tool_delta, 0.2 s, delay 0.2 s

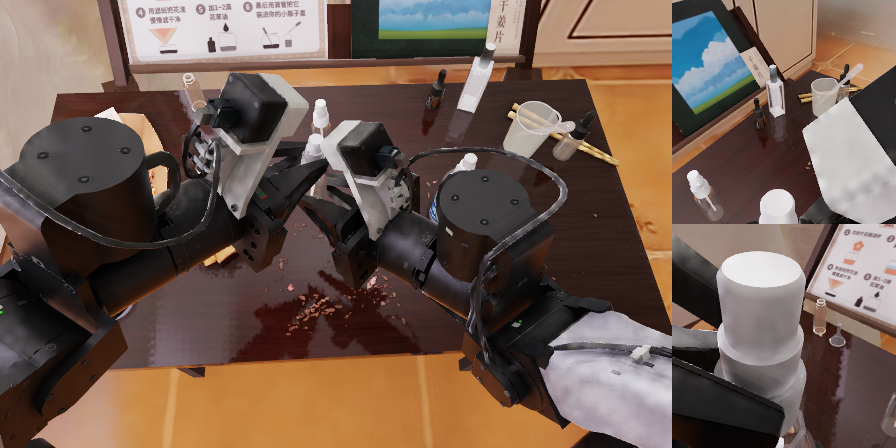R -14 407 225, -75 25 61, 64 6 77, 25. L -20 343 220, 70 28 65, 67 5 -74, 19. Camera 551, 1 91 42, 100 -2 0

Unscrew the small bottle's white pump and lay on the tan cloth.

R455473496456495517489 L418448475508432525487
